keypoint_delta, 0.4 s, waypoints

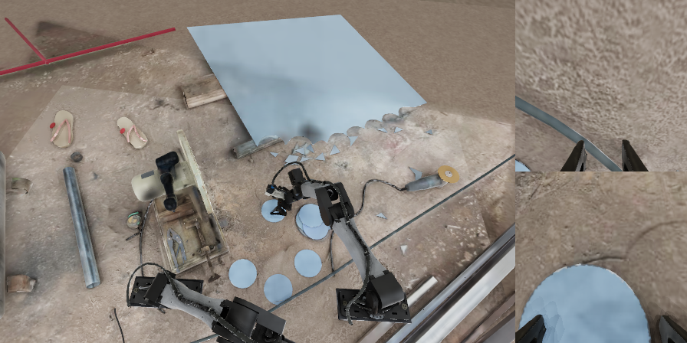R 96 1203 553, -66 75 -2, 14 15 98, 93. L 30 1153 7, -2 100 1, -37 0 -93, 31. Camera 1224, 1 85 52, 100 -2 0

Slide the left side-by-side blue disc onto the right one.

R509517459508499487510515483 L500500500498500496502500504
